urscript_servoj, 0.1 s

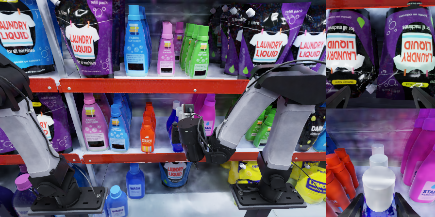R joints 76 94 24 54 70 17, 223 -54 138, 99 9 -11, 9 -100 -3, 49. L joints 95 94 82 -87 56 -78, 110 588 225, 83 -1 -56, 2 100 0, 92. Camera -326 40 519, 87 -3 -49, -3 -100 1
servoj([1.3271, 1.6374, 0.4168, 0.9396, 1.2227, 0.3005]) # right
rq_move(120) # right
servoj([1.6647, 1.6457, 1.4329, -1.5180, 0.9800, -1.3597]) # left
rq_move(0) # left

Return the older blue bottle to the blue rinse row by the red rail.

servoj([1.3209, 1.6471, 0.4217, 0.8830, 1.2020, 0.3405]) # right
rq_move(241) # right
